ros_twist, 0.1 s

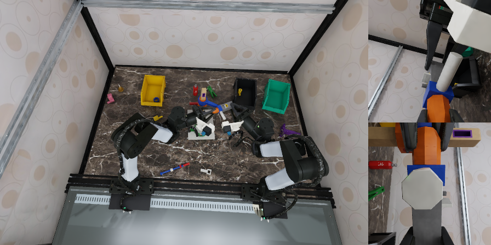R 353 -146 190, 78 63 3, -4 -1 100, 24. L 323 -57 189, 41 -91 1, -26 -12 -96, 23. Camera -156 48 978, 46 3 -89, 5 -100 0

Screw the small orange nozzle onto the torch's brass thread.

right_twist: {linear: {x: 0.000, y: 0.000, z: 0.000}, angular: {x: 0.00, y: 0.00, z: 0.00}}
right_gripper: {position: 0.048}
left_twist: {linear: {x: 0.001, y: -0.001, z: 0.004}, angular: {x: 0.00, y: 0.00, z: 0.00}}
left_gripper: {position: 0.037}
